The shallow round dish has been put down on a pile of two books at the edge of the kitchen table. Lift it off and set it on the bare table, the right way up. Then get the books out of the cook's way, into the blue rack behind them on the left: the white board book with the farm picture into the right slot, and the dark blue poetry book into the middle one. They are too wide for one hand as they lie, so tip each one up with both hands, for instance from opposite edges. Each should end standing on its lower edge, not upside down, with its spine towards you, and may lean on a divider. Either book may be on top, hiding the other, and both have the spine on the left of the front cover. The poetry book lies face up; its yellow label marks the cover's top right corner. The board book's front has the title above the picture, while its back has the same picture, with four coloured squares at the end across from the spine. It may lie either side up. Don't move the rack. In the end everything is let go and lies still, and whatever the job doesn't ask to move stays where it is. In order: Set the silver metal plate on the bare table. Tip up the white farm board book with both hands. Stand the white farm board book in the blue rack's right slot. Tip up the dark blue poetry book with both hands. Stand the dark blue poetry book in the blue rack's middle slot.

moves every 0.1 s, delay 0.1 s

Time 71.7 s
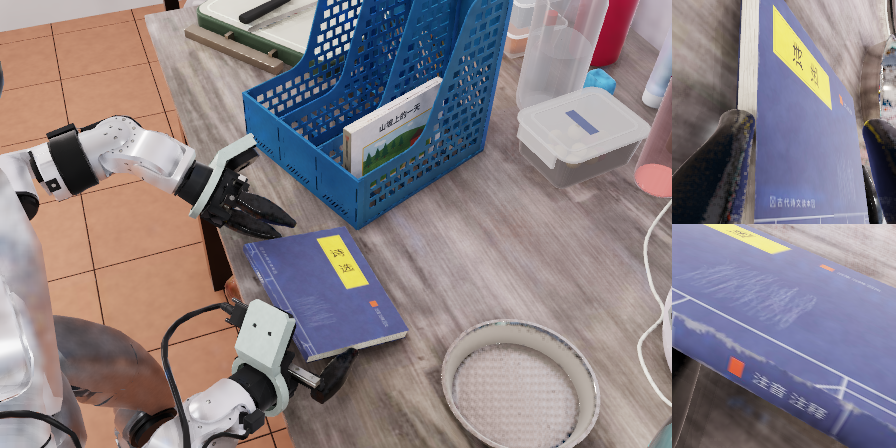C546 R493670368562525574578485440078e445642296 L482661400585549482540417462047e402639397

R492495508504507499500 L499498491499505497500
R492494505503501499500 L498498494499505498500
R493495503503497500500 L497499496498505499500
R494495502502497500500 L497500499498504499500
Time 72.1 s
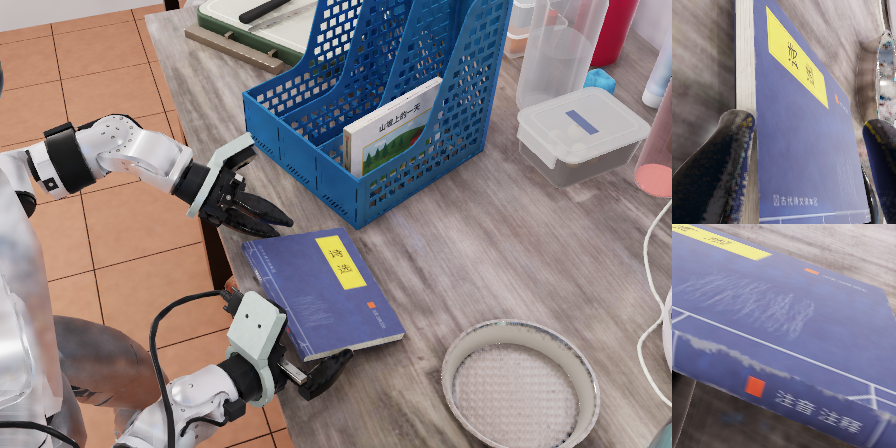C546 R493670369571523567570484431078e441644299 L481661400586548480537416460047e401639397

R495495501503497500500 L497500502498503499500
R496495500503498500500e494500498 L498500504e502500500
R497495499e494500498 L498499506e502500500
R498496499 L498500506
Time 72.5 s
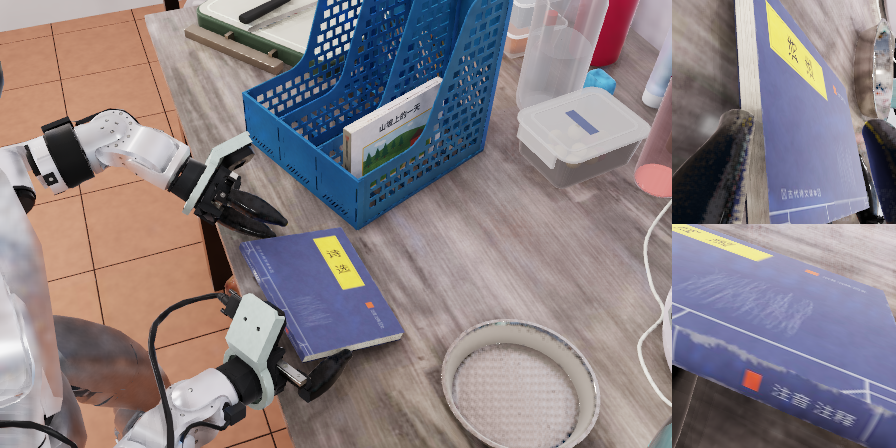C546 R492669368569523568572485432078e441644298 L480660400585546476535415461047e401638399

R497496501 L499501503
R496496502
R496497502
R495497502
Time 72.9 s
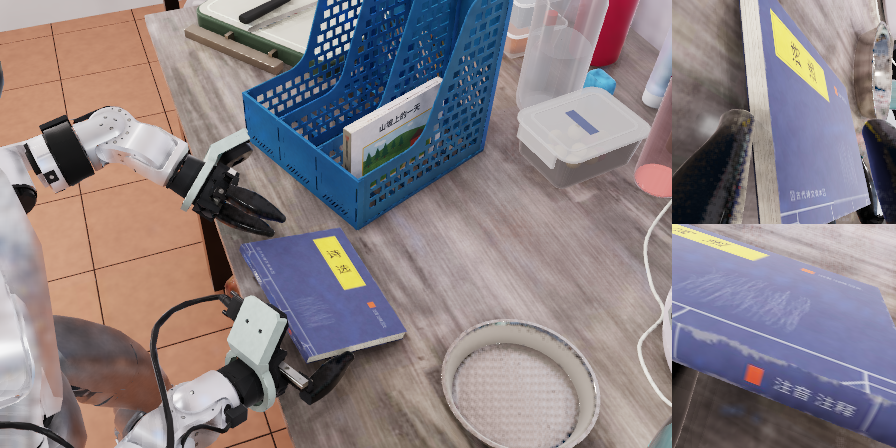C546 R493669368569523568572486432078e441644298 L480660401585546476535415461047e401638399

R495497502
R496497502
R497498502
R498499501
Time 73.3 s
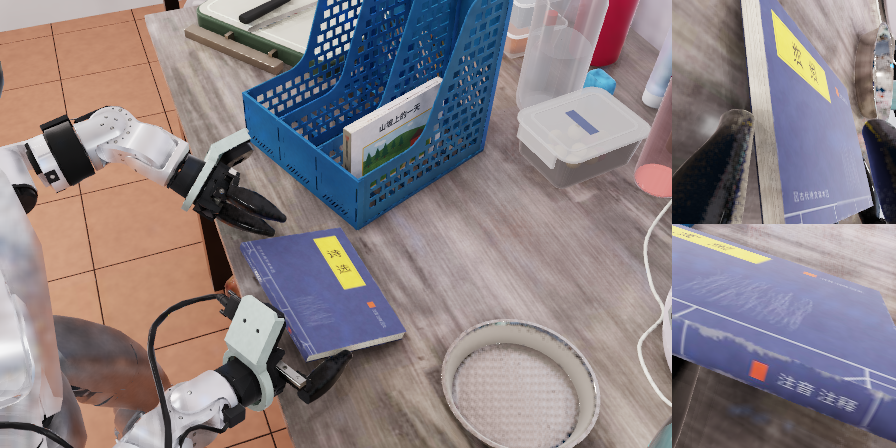C546 R492668368569522569572486432078e440644298 L480661401585546476535415460047e401638399

hold
hold
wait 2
L496501501494496499504
L492503502488492498500
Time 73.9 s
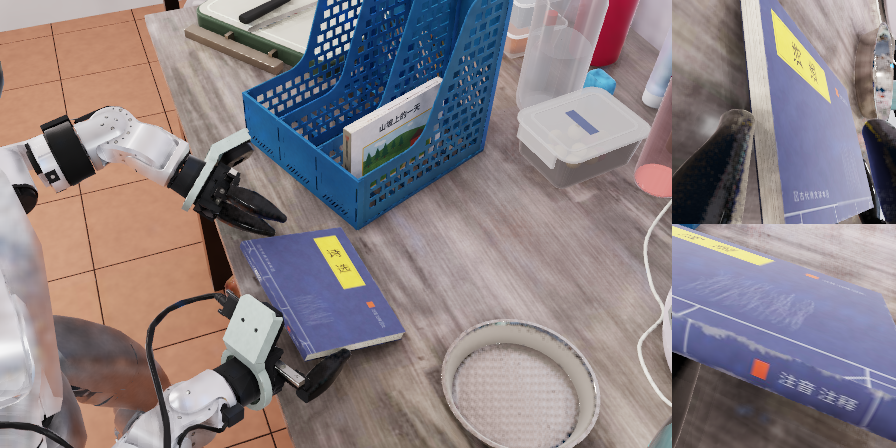C546 R492668368569521569572486432078e440644298 L480661401585546476535415461047e401639398

L490503504482489496500
L490502507481488495500
L493501503481488496500
L496501498482489497500
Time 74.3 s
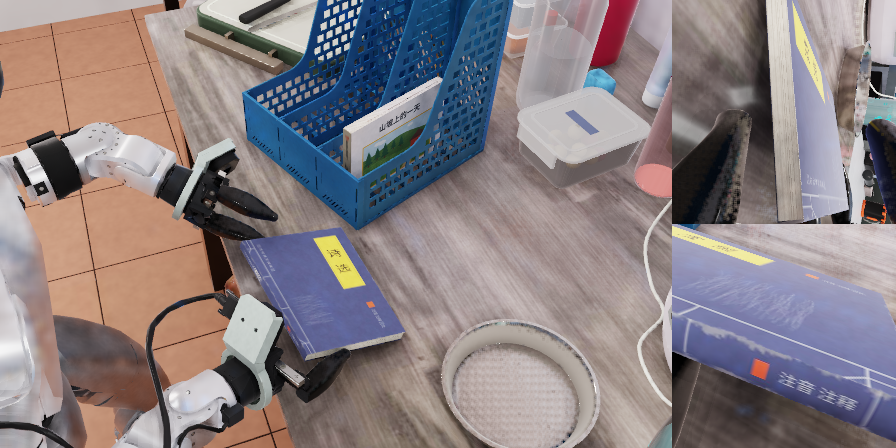C546 R492668368569521569572486432078e440644298 L477662402589539478536408482050e398640394

L502500489482491500500e506508474
L506500482483492502500e512508470
L509500477483493503500
Re500500501 L505500487490496502500e503502485
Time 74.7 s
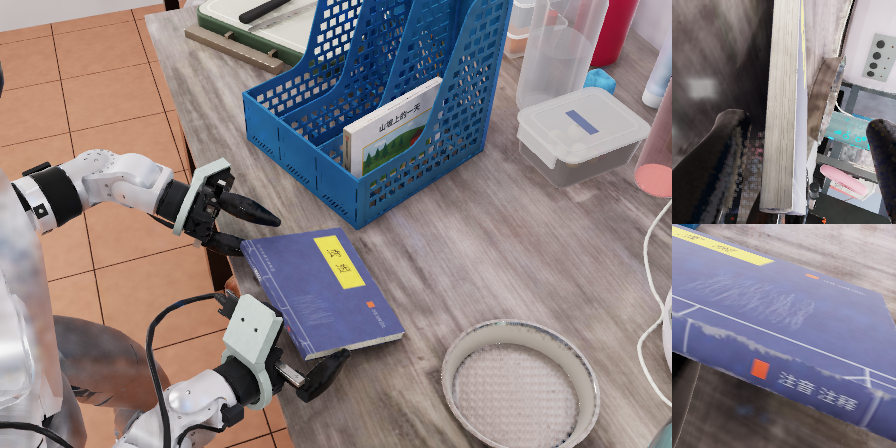C546 R492668368569521569572486432078e440643298 L478663397592534480536407507050e399643386

Re500500501 L501500495495498501500e498500498
Re500500501 L498501498e494499505
L503501486493499502500
L504499487494499501460
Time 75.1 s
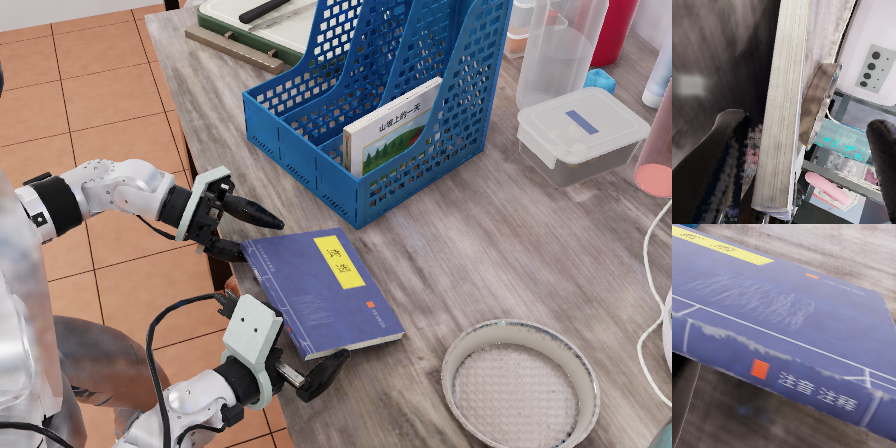C546 R492668368569522569572486432078e440643298 L479663396592535482537408514050e400643383

L503499490495499501460
L500500495499501500463
L500498496499501499482
L499501495499501500488
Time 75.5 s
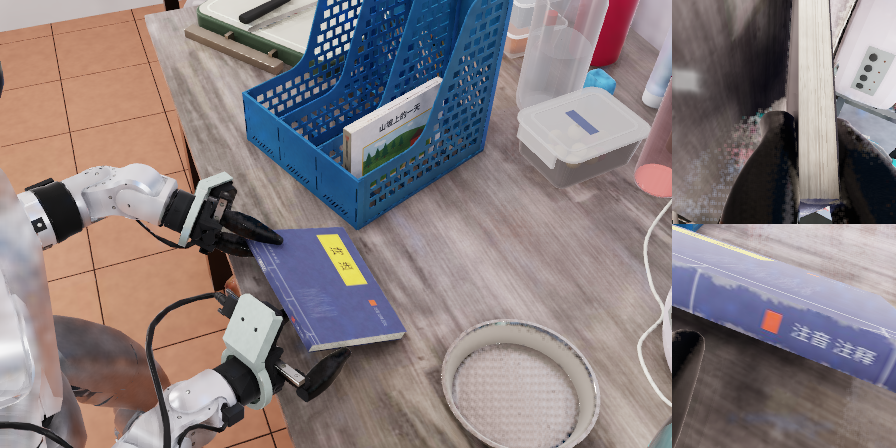C546 R492668368569521569572486432078e440644298 L480662394592535483538409519013e400643382

L499500495499501500488
L499500496499501500488
R497500494 L498487496503501494490
R493499487 L497474497506501487490
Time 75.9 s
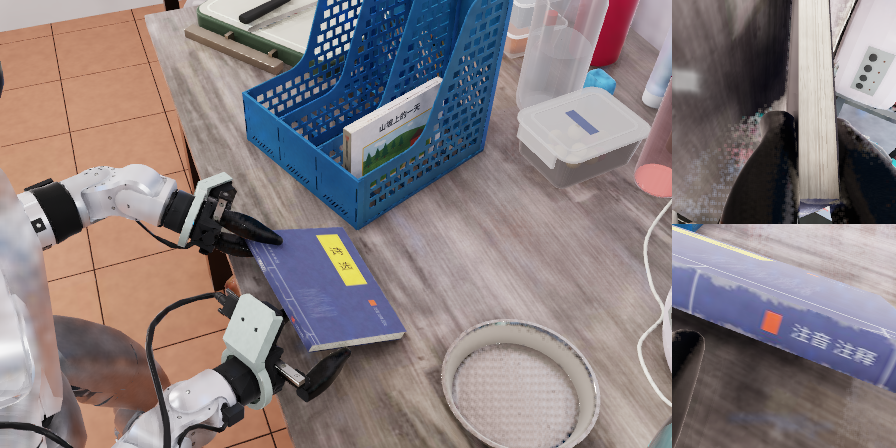C546 R492668368569521569572486432078e440643297 L480662394592535483538409519013e399643382

R492496484 L492461502513500486490
R494493485 L489453509517497487490
R497494491 L492466508514497493490
R497495491 L493468514514495495490
